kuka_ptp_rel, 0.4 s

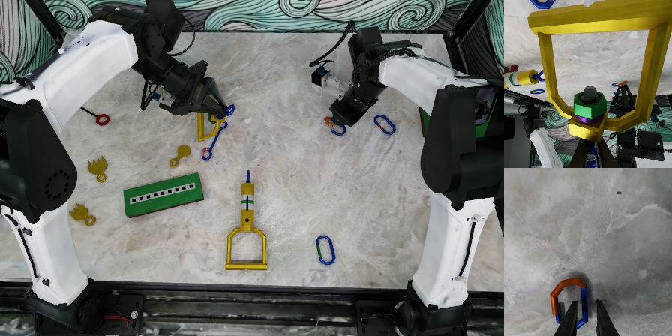R joints 9 127 96 -51 -8 -40, 453 -213 21, 12 15 -98, 76 -65 -1, 17. L joints -18 121 106 -67 42 -96, 379 64 152, -11 -68 -73, 97 -24 8, 8. Camera -2 -18 698, 42 3 -91, 2 -100 -2

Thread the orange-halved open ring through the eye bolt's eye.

R: PTP_REL {A1 -0.04, A2 -0.05, A3 -0.15, A4 0.06, A5 0.04, A6 -0.04}
R: GRIP(15.9)
L: GRIP(0.0)
